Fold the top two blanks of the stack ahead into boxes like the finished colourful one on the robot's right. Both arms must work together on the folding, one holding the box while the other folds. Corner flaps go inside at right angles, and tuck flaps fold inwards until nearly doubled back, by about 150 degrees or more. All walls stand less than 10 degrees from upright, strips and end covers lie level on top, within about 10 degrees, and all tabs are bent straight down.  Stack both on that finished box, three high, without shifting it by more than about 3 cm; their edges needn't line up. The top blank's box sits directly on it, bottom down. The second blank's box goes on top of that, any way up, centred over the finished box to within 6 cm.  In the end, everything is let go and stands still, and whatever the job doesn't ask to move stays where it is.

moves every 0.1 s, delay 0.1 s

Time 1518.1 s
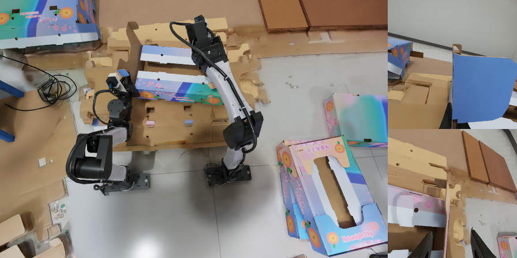C569 R527670402534555576586449499047 L438695385502484599597476494003

R554517500488509504508
R561522504488510508500
R559520503490509511505
R557519502491509513500
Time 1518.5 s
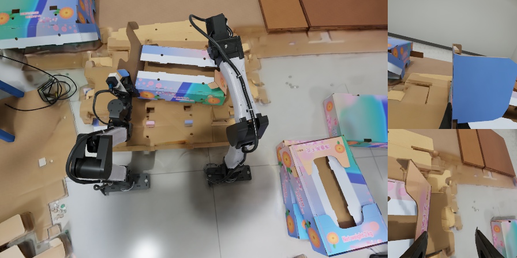C569 R547672398541565564587451494058 L438695385502484599597476494003

R556517500493509514500
R556517498495509515500
R556519495496509516505
R555519492496508517505
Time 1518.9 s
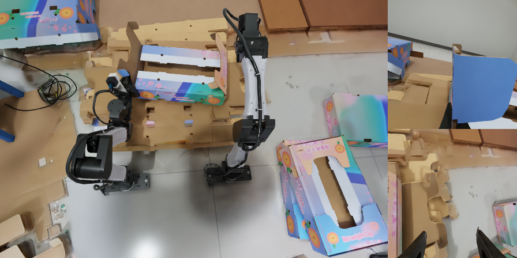C569 R569676394542574553591462482061 L438695385502484599597476494003

R553518487497508518505
R553516486499508518500
R552513484501509518500
R551512481503509518500
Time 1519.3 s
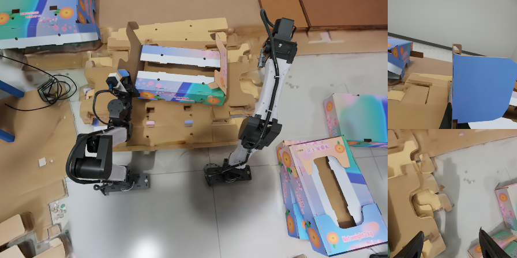C569 R590680385537582544591476467067 L438695385502484599597476494003

R550511478505509518506
R548511475506509518506
R545510471507510518506
R543510468508510518500
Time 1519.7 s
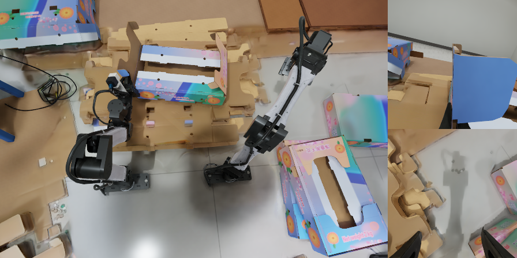C569 R608681373532585541586492450073 L438695385502484599597476494003

R541510465510510518500
R539511463511511517500
R535513460512511517506
R530516456513512518506
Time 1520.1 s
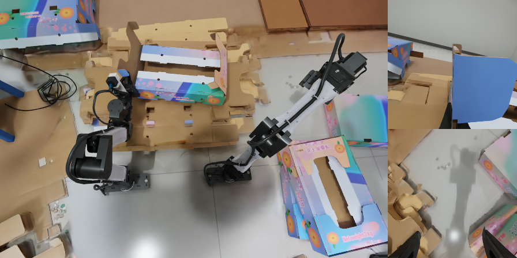C569 R624682357527586543574509434077 L438695385502484599597476494003

R526514453515512518505
R523510451517513516500
R518506450519513514500
R514504448520514513500
